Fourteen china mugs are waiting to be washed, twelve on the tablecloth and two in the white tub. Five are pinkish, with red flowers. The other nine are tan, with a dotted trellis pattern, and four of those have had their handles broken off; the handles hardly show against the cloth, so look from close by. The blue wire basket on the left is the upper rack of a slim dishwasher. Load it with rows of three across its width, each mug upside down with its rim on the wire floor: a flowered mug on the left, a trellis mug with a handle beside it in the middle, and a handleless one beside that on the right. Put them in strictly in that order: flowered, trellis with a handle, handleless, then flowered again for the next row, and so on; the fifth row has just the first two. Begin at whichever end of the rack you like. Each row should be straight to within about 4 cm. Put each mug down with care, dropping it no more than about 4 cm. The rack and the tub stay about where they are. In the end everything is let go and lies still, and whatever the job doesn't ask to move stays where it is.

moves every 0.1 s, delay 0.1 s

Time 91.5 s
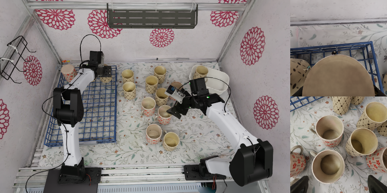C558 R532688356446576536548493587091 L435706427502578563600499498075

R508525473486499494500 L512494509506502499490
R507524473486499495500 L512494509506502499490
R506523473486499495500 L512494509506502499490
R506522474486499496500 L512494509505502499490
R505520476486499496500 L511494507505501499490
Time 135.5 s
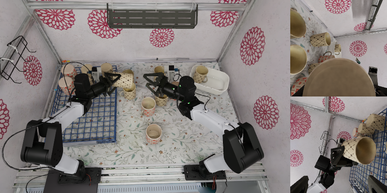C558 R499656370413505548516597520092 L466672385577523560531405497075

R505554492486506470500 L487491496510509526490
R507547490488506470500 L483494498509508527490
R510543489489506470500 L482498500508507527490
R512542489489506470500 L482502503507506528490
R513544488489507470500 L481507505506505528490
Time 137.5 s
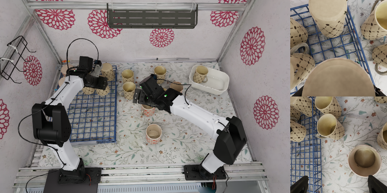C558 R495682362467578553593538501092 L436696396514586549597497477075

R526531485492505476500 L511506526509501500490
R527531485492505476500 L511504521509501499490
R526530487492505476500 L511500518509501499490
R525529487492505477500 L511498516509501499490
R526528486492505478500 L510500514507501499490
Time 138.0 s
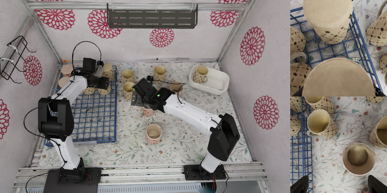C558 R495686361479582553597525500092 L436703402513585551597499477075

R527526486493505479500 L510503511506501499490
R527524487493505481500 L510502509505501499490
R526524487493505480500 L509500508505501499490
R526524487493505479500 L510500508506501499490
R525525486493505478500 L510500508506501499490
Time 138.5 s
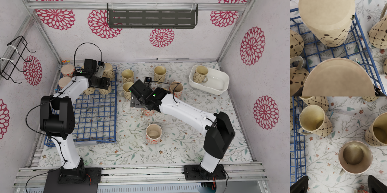C558 R496688361486584552599517498092 L437706403513585552597499477075

R526524486493504480500 L510499507506501499490
R528522488494504482500 L509497507505501499490
R528519489494504484500 L509496506505501499490
R527518489494504485500 L509495506505501499490
R526518489494504485500 L509495505505501499490
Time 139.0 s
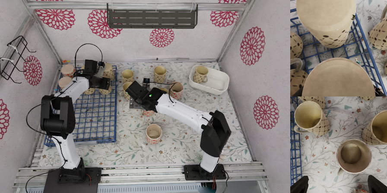C558 R496689360491585551599512497092 L437707404513584553597499477075

R526518489494504485500 L509495505504501499490
R524517490494503487500 L508495504504501499490
R519513490495502489500 L505495503503500499490
R515509491496501492500 L502496503
R511507492497500494500 L500496502
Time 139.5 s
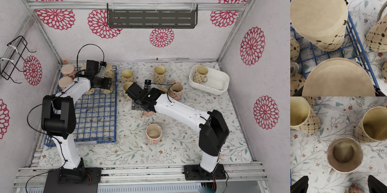C558 R500692359500587550600503494092 L439707405515582555597500475075

R507506494497500496500 L499496501
R504505495498500498500 L499497500
R502504497 L499497500
R500503498 L499497500
R499501499 L499497500
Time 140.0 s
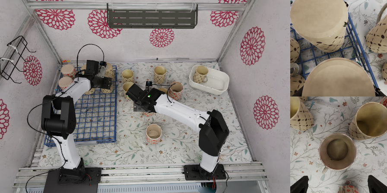C558 R503693357505588547600498493092 L439706405515582555597499475075

L499498500
L499498500
L499498500
L500498500
L500498500
L500498500
L500498500
L500498500
L500498500
L500498500
R497510504501502501500 L500500500
R495521507501504503500 L500503500
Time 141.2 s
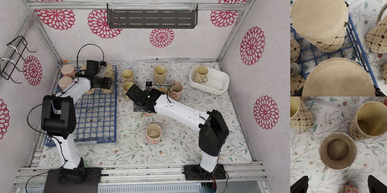C558 R502694357504588548600499493092 L439706405515582555597499476075

R495533511501504502500 L500503500
R496540515501503501500 L500503500
R499537523501502500500 L500502500
R502531528501501500500
R504518533 L500501500500500500517
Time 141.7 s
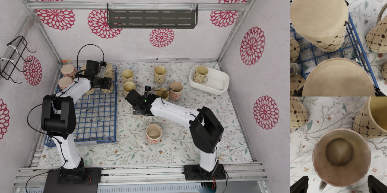C558 R501707360506588547600498490092 L439707405515582555597499476075

R506510532500500500500 L500501500500500500517
R503504521 L499494496500500500516
R498498514500499501500 L497491488
R495494508 L495484478496500501500
R494494506501499503500 L493481470495500501500
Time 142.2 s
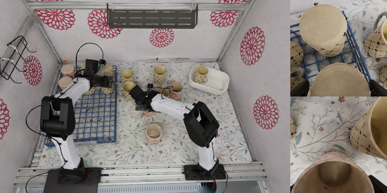C558 R505712368509588546599497487092 L440701407515578560597500476090

R495495506 L495483463491500498500
R495495505 L498487461489499494500
R496496505500499502460 L503497463486498488500
R497497503500499501460 L507506465483497484500
R499491504500499500460 L511511467482496480500
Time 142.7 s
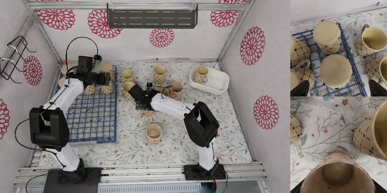C558 R503711369507588547599499489080 L440686400519575563597495476090

R500481506500500500460 L514511468482496479500
R499467507500500504460 L515509469483496478500
R499453507502500508490 L514505470484496478500
R500457505503500509490 L511507474485497482500
R499450503504500515490 L511506475485497482500
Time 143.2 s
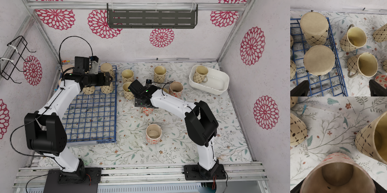C558 R502707370504590544599501490081 L445682393534574558594470482090

R497440503505499522490 L513506474485497481500
R493437505507499528490 L514505472484496479500
R491440507508499531490 L515502471484496477500
R488450506508499532490 L516499473485496476500
R486460504506498532490 L516498475485496476500
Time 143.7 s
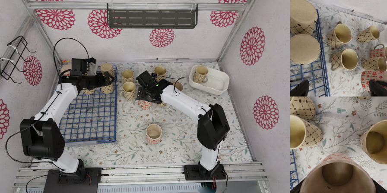C558 R502694372484588544597523489081 L450678387548569555585448490090

R484462504506498533490 L517497477486496476500
R483457505507498535490 L516496478487496476500
R481450507509498537490 L516496478487496476500
R480444508511498538490 L516494479487496476500
R479442508512498539490 L517493481488496476500
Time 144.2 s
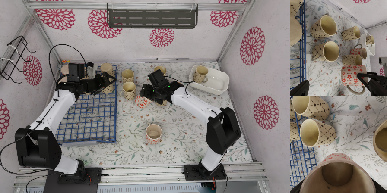C558 R501691372459581542586550487081 L455673380562558553568427501090

R478441508512498539490 L517493481488497476500
R479440507511498539490 L518493481488497476500
R479437507512497540490 L519492482488497476500
R480434506513497540490 L519492482488497476500
R481431505513497541490 L521491482488498476500
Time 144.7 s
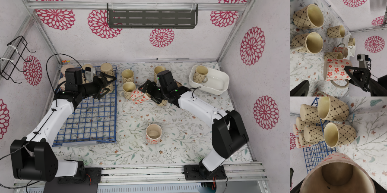C558 R497687374436563544564575485081 L459667374572543555545412511090

R482428505514496541490 L520491483489498476500
R483425504515496541490 L519490484489498476500
R484423503516496541490 L519490484489498476500
R485423501516496540490 L519490485489498476500
R487428500516496537490 L516492488490498480500
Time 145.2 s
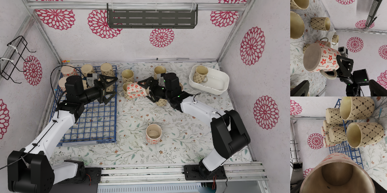C558 R493679377419536547533593484081 L466662368579526556518403519090

R490435499515496532490 L513494491491498483500
R494448498513496524490 L507499497492498489500
R497458496511497517490 L504505500493498494500
R499463495511497512490 L502509502494499498500
R500466495510498510490 L501513502494499500500
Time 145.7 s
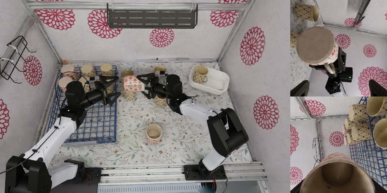C558 R490670378413514548509599489081 L469656364582513556500403523090

R501469495510498508490 L501515501494500500500
R501471495510498508490 L501515501494500501500
R501473495510498507490 L502515501495500501500
R501474496509499506490 L502512501496500501500
R501476497508499505490 L501512501496500501500
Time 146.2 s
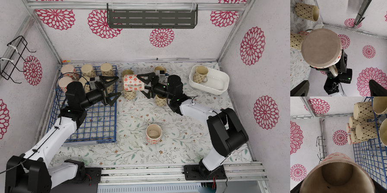C558 R490667377412509547505599491081 L470657364581513556499403524090

R501479498507500504490 L500509501497500501500
R502483498505500503490 L500506501
R502488499504501502490 L500503500
R501493499
hold
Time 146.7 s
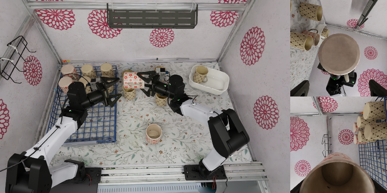C558 R490662377411502546501600498081 L470659365581516556500404527090

R500504501
R500505501
R500505501
R500504501
R500503501
R500503501
R500503501
R500503501 L506498503
R500503501 L513496507501498500500
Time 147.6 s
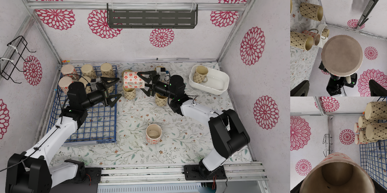C558 R490661377411501546500600498081 L470659365581516556500404528090

R500502501 L521495511
R500502501 L525490514
L524486521504499498500
L522484527505499497500
L516488530505499497500
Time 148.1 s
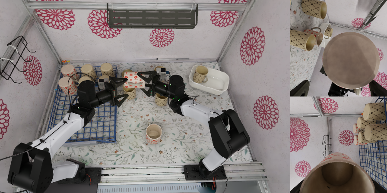C558 R491662377412502548501600497081 L479663367582520554503405530090

L511491530504499497500
R498498498 L505493525503499498500
R497497497 L502494520
R497496497502497500490 L500494513
R498496497 L500492508
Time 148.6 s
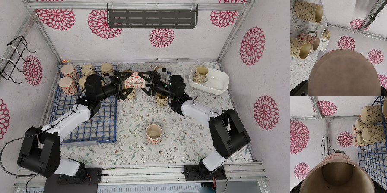C558 R491663378413503549502600496081 L483664376582518554502404529091

R498496498 L499491506
R499496500 L499491506
R499497501 L499491506501499498460
R500497502 L498491506501499498460
R500497502 L498496504500499499460
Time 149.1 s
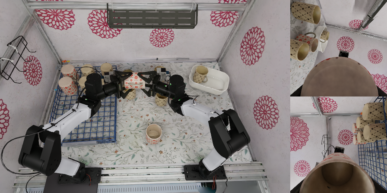C558 R491662377412503547502600497081 L483663377582517555502404527080

R500498502 L498496503500499499460
R506501499502499497514 L483500503499498503460
R512503496505497494512 L469503502499498508490
R512504495505497494511 L468504502498497508490
R515508495506496491500 L462505499500497513490
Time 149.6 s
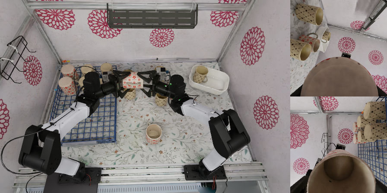C558 R490662376410503544503600501091 L479663378581520554503405530080

R520511496507497489500 L459508496501498516490
R522515495508496486500 L454510495501499519490
R514525495502496487500 L471495493505502514490
R504538498499494483500 L476486491508504515490
R498544503499493480500 L476484490509506518490
